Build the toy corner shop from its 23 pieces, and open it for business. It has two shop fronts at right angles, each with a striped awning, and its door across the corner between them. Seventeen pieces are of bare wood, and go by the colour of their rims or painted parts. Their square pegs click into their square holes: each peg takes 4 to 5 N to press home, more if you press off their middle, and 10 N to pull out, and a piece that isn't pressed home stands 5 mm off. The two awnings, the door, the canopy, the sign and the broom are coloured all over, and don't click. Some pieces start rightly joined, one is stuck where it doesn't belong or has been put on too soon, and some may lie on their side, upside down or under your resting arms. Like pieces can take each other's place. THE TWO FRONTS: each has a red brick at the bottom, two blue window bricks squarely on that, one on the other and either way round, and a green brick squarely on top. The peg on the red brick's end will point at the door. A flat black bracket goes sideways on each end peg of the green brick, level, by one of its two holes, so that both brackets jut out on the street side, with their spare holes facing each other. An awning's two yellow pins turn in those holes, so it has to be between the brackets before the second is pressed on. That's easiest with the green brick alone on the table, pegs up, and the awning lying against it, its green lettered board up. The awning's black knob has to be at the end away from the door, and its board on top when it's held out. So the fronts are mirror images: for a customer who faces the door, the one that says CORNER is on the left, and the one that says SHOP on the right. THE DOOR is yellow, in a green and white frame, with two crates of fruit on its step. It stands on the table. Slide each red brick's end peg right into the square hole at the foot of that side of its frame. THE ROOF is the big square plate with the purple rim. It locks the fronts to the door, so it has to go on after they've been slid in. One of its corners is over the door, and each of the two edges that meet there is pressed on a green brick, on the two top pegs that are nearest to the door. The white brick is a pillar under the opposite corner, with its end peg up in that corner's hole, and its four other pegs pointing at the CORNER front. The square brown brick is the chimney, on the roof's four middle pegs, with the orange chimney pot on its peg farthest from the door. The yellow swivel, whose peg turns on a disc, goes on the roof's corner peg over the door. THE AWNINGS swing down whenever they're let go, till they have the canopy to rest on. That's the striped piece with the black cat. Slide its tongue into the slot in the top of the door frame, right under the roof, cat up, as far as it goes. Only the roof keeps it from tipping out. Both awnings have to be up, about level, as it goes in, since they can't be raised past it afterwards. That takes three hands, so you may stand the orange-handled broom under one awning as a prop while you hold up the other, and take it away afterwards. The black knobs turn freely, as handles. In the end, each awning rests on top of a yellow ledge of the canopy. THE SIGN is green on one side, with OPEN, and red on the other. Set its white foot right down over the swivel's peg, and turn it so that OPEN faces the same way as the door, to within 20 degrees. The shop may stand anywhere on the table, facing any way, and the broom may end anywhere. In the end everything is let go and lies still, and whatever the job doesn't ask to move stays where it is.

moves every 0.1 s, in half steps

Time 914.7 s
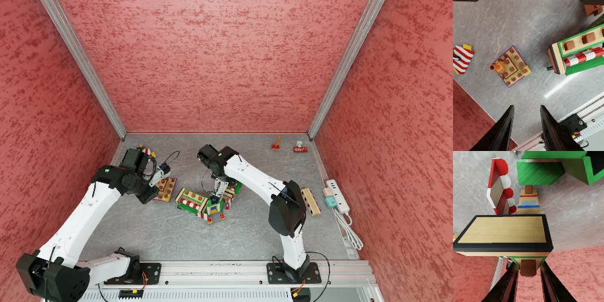C550 R506688366518591536409502542031 L431678343509594532571517432041

R495492506506502499490
R496492505506502499490
R491498498506500499490
R488502493
R485506490
R488500493506500499490
R490498497507502501490
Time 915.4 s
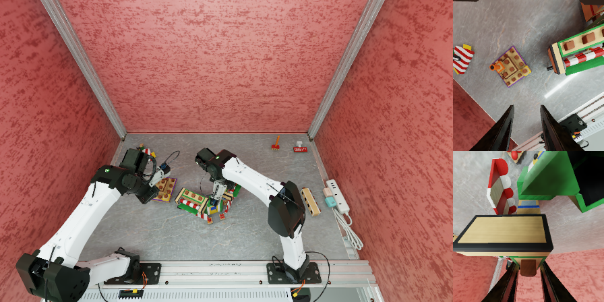C550 R504690364519592536409503540031 L431678343509594532571517432041

R491500498507502501490
R493498499507502501490
R494498501507502501490
R495496503507502501490
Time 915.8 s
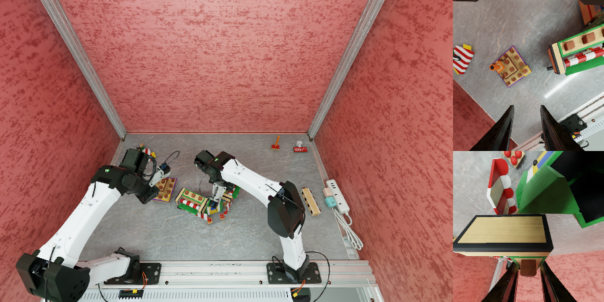C550 R504692363519592535409503541031 L431678343509594532571517432041

R495494503508502499490
R495492503508502499490
R496490505508502499490
R498490506508502499490
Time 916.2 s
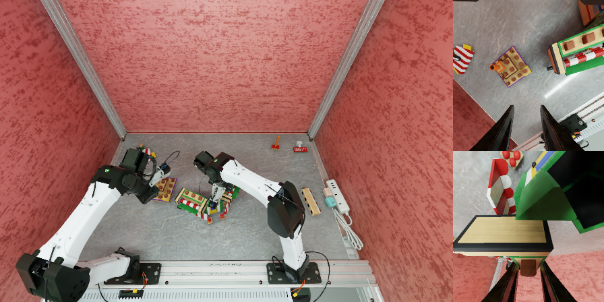C550 R503693362519592535409503541031 L431678343509594532571517432041

R498490506507502501490
R498490506507502501490
R499490507508502499490
R501488506508502499490
R499488504506502499490
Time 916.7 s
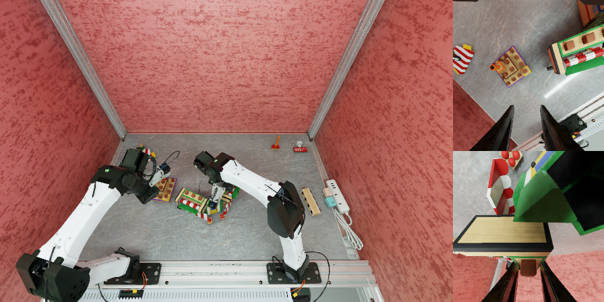C550 R503693362519592536409503541031 L431678343509594532571517432041

R501488506506502499490
R499488504507502498490
R499488504507502498490
R501488506507502498490
R501488506507500498490
R501488506507500498490
R499488504507500498490
R501488506507500498490
R501488506507502498490
R501488506507502501490
R499488504506502499490
R499488504507500498490
R501488506507500498490
R501488506507500498490
R501488506507500498490
R499488504506502499490
R501488506506502499490
R499488504506500499490
R499488504506500499490
R499488504506500499490
R499488504506500499490
R499488504506500499490
R499488504506502499490
R499488504506502499490
R499488504506500499490
R499488504506500499490
R499488504506500499490
R499488504506500499490
R499488504506502499490
R499488504506502499490
R499488504506500499490
R499488504506500499490
R499488504506500499490
R499488504506500499490
R499488504506500499490
R499488504506500499490
R499488504506502499490
R499488504
R499490504
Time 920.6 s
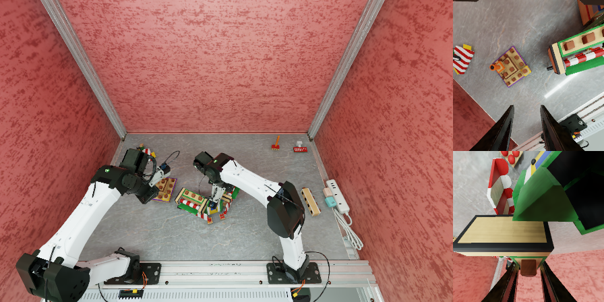C550 R503693363520591537409503541031 L431678343509594532571517432041

R499490504
R497490503
R497490503
R497490503
R497490503
R497490503
R497492503
R499494502
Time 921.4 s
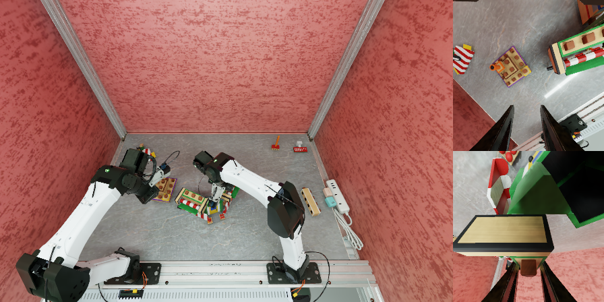C550 R503692363519591538409502542031 L431678343509594532571517432041

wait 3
R501500498
R500504497
R498506496
R498508496500498500490
R498510496
R500514497
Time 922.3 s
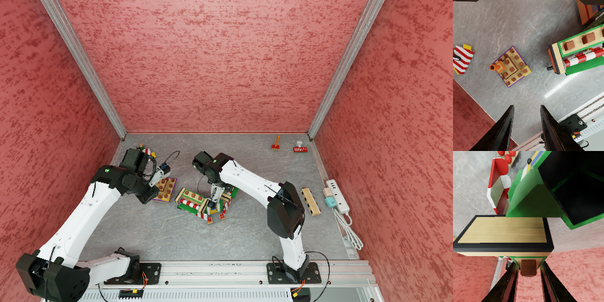C550 R502692363519590538409501542031 L431678343509594532571517432041

R500514497
R503512497
R501510498
R501510498
R503510497
R503510497
R503510497
R501508498
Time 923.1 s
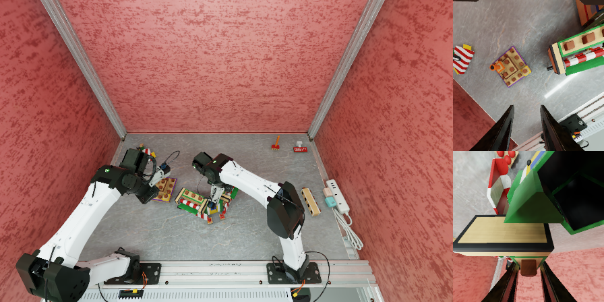C550 R502692363519590538409502541031 L431678343509594532571517432041

R501508498
R501506498
R501506498
R501506498
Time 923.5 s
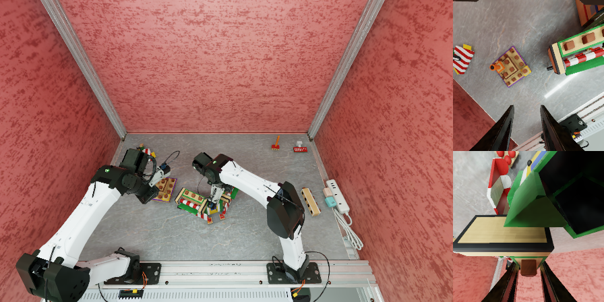C550 R502693363519590538409502541031 L431678343509594532571517432041

R501504498
hold
hold
hold
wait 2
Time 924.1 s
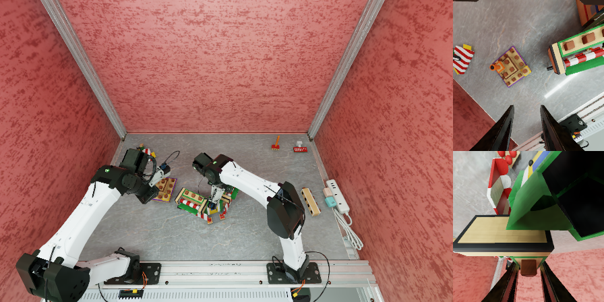C550 R503693362519590538409502541031 L431678343509594532571517432041

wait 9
R500502497
R498502496
R496502492
R495502491
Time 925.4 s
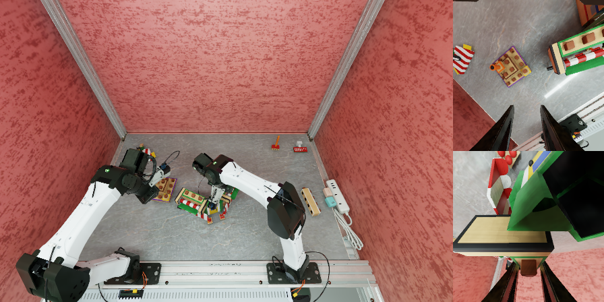C550 R503693362519590539409502541031 L431678343509594532571517432041

R495502491
R495502488
R495502491
R495502491
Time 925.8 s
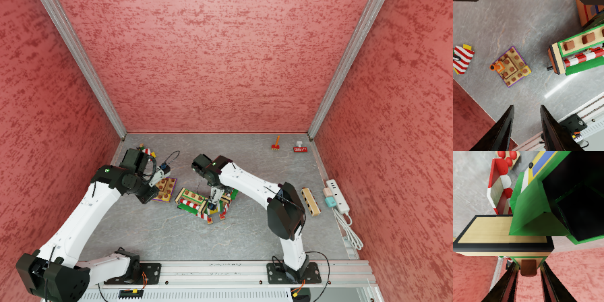C550 R502693362519590540409502541031 L431678343509594532571517432041

R496502492
R499502494
R501502496
R501502496
R501502496
R501502496
R501502496
R501502496
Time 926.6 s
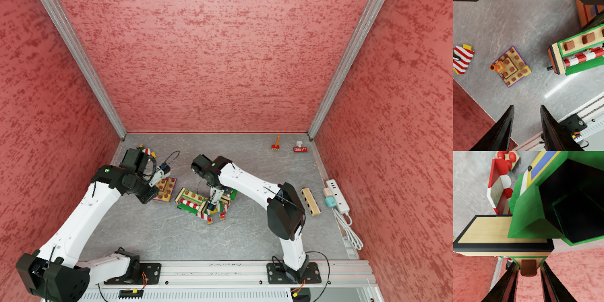C550 R502693361519590540409501541031 L431678343509594532571517432041

R501502496
R501502496
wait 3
R501500496
R499500494
R499500492
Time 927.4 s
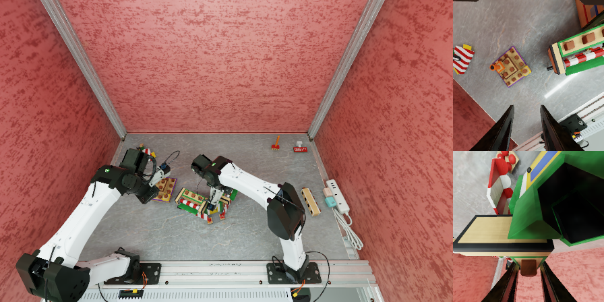C550 R502693361519590539409501542031 L431678343509594532571517432041

R498500490
R495500488
R494500485
R496500489
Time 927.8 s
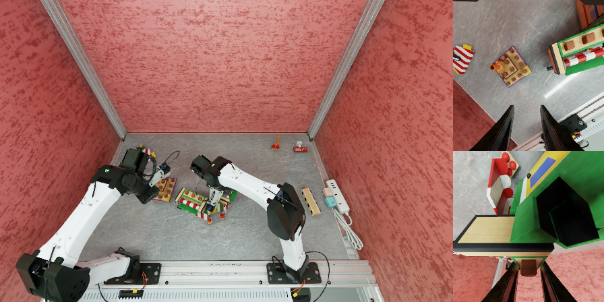C550 R501693360518591538409501542031 L431678343509594532571517432041

R498500493
R499500494
R501500496
R501500496
R501500496
R501500496
R501500496
R501500496
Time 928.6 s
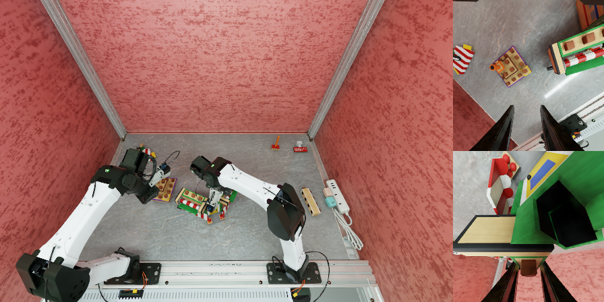C550 R501693359518591538409501542031 L431678343509594532571517432041

hold
hold
hold
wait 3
R500500500501500498514
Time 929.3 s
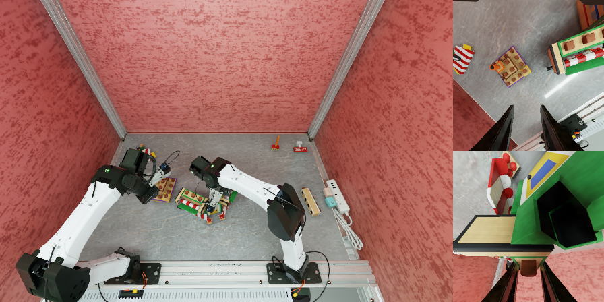C550 R501693359519590538409501542032 L431678343509594532571517432041

R500500500501500498509
R500500500501500498506
R503502505
R505502509
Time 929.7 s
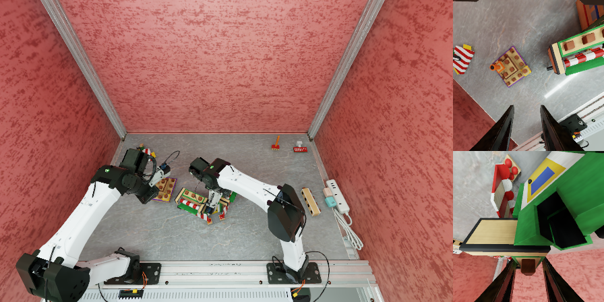C550 R500693358518590539409501540040 L431678343509594532571517432041

R505504509
R505502509
R502482501
R498462493499504502500
R489448478
R480444468
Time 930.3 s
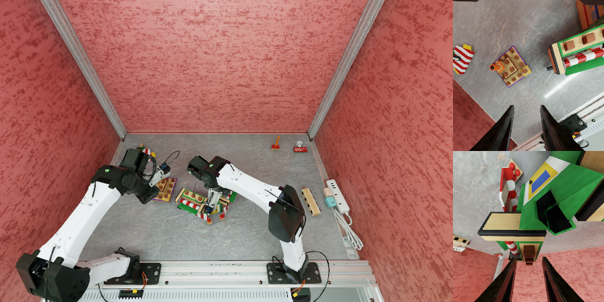C550 R499688356518591538408501540040 L431678343509594532571517432041

R484464466
R492480472
R499488486500506500500
R498488490502506501500
